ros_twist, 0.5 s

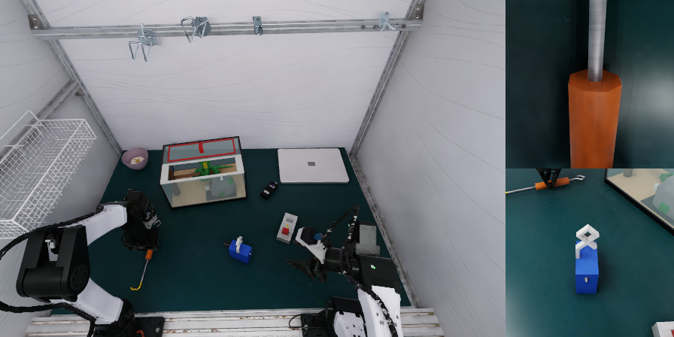R 143 -180 207, 38 81 -44, 91 -42 1, 55. L 252 306 19, 0 -1 -100, -1 -100 1, 42. Camera -129 -75 856, 67 0 -74, -2 -100 -2

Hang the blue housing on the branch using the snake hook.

right_twist: {linear: {x: 0.000, y: 0.000, z: 0.000}, angular: {x: 0.00, y: 0.00, z: 0.00}}
right_gripper: {position: 0.056}
left_twist: {linear: {x: 0.001, y: 0.000, z: 0.002}, angular: {x: 0.00, y: 0.00, z: 0.01}}
left_gripper: {position: 0.000}
